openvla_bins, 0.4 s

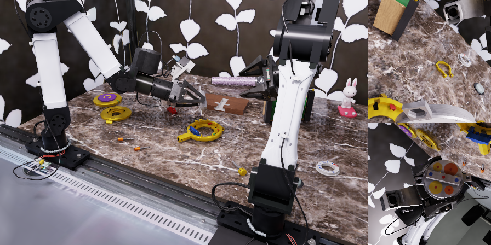R 166 -108 899, -87 16 46, -4 91 -40, 66. L 44 -64 959, 95 28 9, 12 -8 -99, 68. Camera 527, -1 -88 -48

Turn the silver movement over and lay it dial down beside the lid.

128 127 128 129 128 128 178 145 125 123 142 143 129 146
